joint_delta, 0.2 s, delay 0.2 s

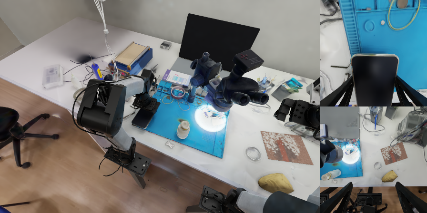R joints -13 77 98 -85 -6 -11, 272 -275 314, 45 0 -89, -2 -100 -1, 95. L joints 8 83 46 -42 3 8, 265 258 58, 20 -2 -98, 0 -100 2, 84. Camera -127 16 719, 53 23 -81, 42 -91 1

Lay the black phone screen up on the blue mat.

L378510539495454349459
